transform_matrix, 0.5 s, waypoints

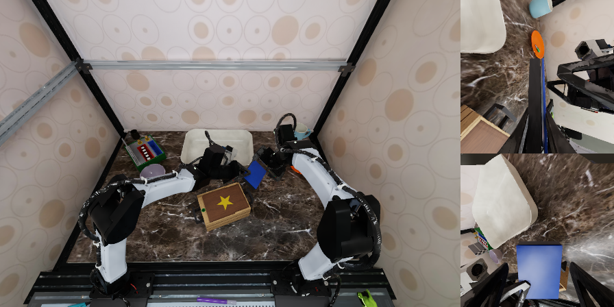R 388 -197 168, 36 34 -87, -50 -71 -49, 91. L 361 -132 158, 25 -86 -45, -16 -49 86, 21. Camera -58 -53 795, 64 -2 -77, -1 -100 1
right matrix: 0.786 -0.502 0.361 0.388 -0.613 -0.712 0.344 -0.197 0.084 -0.491 -0.867 0.168; gripper: 0.091
left matrix: 0.956 -0.161 0.246 0.361 0.138 -0.491 -0.860 -0.132 0.259 0.856 -0.447 0.158; gripper: 0.021

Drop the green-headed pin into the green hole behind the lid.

right matrix: 0.868 -0.321 0.380 0.387 -0.455 -0.820 0.347 -0.244 0.200 -0.474 -0.857 0.180; gripper: 0.092
left matrix: 0.949 -0.159 0.273 0.361 0.159 -0.507 -0.847 -0.107 0.272 0.848 -0.455 0.173; gripper: 0.010
